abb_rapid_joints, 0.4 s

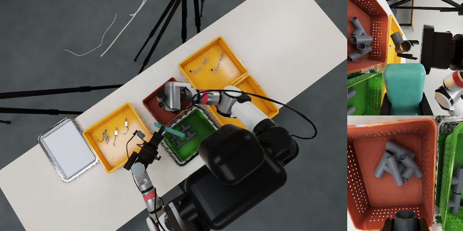R joints -77 -19 37 -77 -45 103 56, 394 -21 177, 0 0 -100, -100 1 0, 23. L joints -7 30 1 -107 105 56 85, 317 105 211, 56 -81 -17, 9 -15 98, 28. Camera 244 81 1271, 9 -6 -99, -58 -81 0
T_ROB_R: MoveAbsJ [-76.6,-18.8,36.7,-77.5,-45.3,102.5,56.0], vmax, fine, tool0;
T_ROB_R: g_MoveTo 22.5;
T_ROB_L: MoveAbsJ [-6.9,30.3,1.2,-106.5,105.2,56.3,85.1], vmax, fine, tool0;
T_ROB_L: g_MoveTo 28.0;

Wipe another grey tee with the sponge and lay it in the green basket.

T_ROB_R: MoveAbsJ [-76.6,-18.8,36.6,-77.6,-45.5,102.7,56.1], vmax, fine, tool0;
T_ROB_R: g_MoveTo 0.0;
T_ROB_L: MoveAbsJ [-12.3,27.8,-2.7,-102.8,101.3,53.7,83.9], vmax, fine, tool0;
T_ROB_L: g_MoveTo 0.0;
